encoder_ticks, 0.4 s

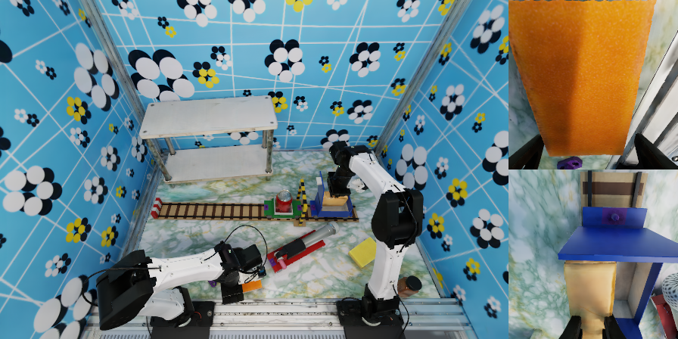R joints 8 118 103 -74 -1 98, 394 -247 109, 2 2 -100, -100 1 -2, 20. L joints -62 76 36 -51 -1 16, 84 148 24, 0 3 -100, -98 -21 0, 88. Camera -115 62 894, 64 1 -77, 0 -100 -1
2135,3387,3219,1202,2039,3167,20,1344,2914,2460,1465,2041,2230,88

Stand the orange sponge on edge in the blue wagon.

2135,3387,3219,1202,2039,3167,13,1348,2922,2453,1498,2044,2233,89
